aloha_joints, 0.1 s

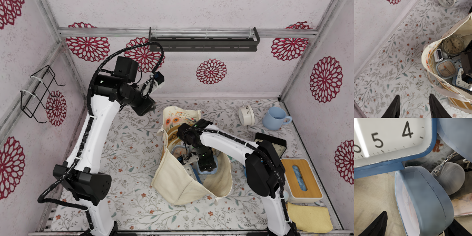R joints 43 123 101 -79 15 -52, 301 -81 78, 8 -31 -95, 99 12 4, 75. L joints -15 106 129 -78 13 34, 402 157 334, 49 -36 -80, -76 -63 -18, 41. Camera -128 62 891, 64 -1 -77, -1 -100 0
[-0.261, 1.852, 2.250, -1.357, 0.221, 0.592, 0.44, 0.751, 2.141, 1.771, -1.382, 0.263, -0.904, 0.80]

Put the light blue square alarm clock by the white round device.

[-0.261, 1.852, 2.250, -1.357, 0.221, 0.592, 0.44, 0.744, 2.086, 1.709, -1.309, 0.241, -0.826, 0.80]
